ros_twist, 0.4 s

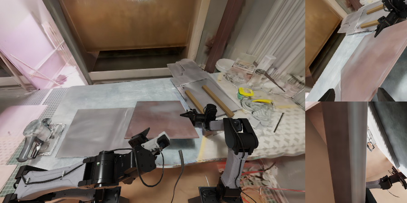R 417 -158 128, 12 99 -2, -47 5 -88, 16. L 175 34 350, 84 -40 -37, -54 -57 -61, 57. Camera -54 19 825, 66 2 -75, 1 -100 -2

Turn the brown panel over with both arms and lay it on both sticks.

right_twist: {linear: {x: -0.001, y: -0.002, z: 0.000}, angular: {x: 0.00, y: 0.00, z: 0.00}}
right_gripper: {position: 0.000}
left_twist: {linear: {x: -0.064, y: -0.088, z: -0.057}, angular: {x: 0.70, y: -0.09, z: -0.07}}
left_gripper: {position: 0.057}
